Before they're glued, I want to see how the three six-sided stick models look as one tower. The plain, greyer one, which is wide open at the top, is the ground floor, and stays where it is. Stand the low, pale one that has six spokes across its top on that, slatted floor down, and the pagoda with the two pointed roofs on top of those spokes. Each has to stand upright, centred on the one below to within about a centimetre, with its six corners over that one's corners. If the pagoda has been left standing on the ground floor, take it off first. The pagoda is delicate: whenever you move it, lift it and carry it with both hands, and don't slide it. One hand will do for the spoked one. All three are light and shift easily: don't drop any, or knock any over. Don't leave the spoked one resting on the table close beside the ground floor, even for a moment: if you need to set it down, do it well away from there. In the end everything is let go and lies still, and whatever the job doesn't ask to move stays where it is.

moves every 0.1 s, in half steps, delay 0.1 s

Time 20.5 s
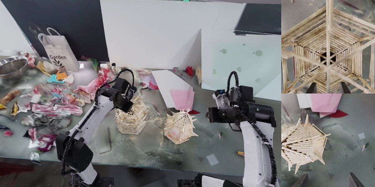C550 R593640335500589547600499502052 L485659359526590535581500441032

R461530460483524493493 L490454482
R472526454487530491500 L491464455494502502509
R477524451492532488500 L490474430492506502509
R469528447492530486500 L491462415496508499505
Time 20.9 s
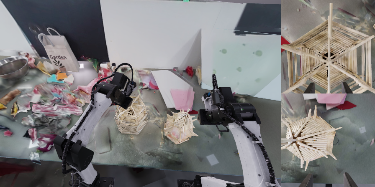C550 R583645331503592540600497498042 L484651359526589538581501442038

R469530445495530483500 L495452399503510495500
R476530447498532480500 L500452387506514492500
R480532446500534479500 L506462381506516492500
R486530446508534479500 L516480385507520489500
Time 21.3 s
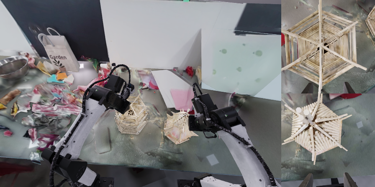C550 R572650325510593536599492494042 L483644348530587539579500439040

R491532448514534477500 L519494388509522489500
R495528449518532476500 L523502397511524486500
R498526457527530479500 L542506417518526482500
R503526460534528480500 L555516431522528477500
